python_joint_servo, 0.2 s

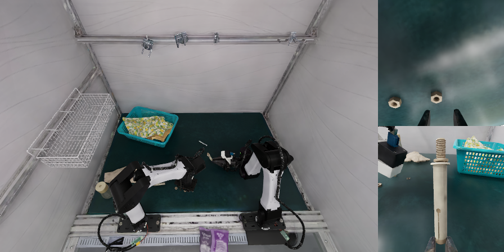R joints 9 123 30 76 -71 -20, 304 -89 58, 16 98 -10, 99 -15 6, 10. L joints -55 95 57 -53 2 -31, 154 72 40, -3 -2 -100, -40 -91 3, 23. Camera -126 68 882, 65 -2 -76, -2 -100 1
right.servo_j([0.154, 2.145, 0.522, 1.330, -1.243, -0.343])
right.gripper.move(0.010)
left.servo_j([-0.965, 1.664, 1.003, -0.916, 0.028, -0.540])
left.gripper.move(0.023)

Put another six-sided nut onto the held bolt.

right.gripper.move(0.000)
left.servo_j([-0.975, 1.637, 0.974, -0.917, -0.005, -0.550])
left.gripper.move(0.024)
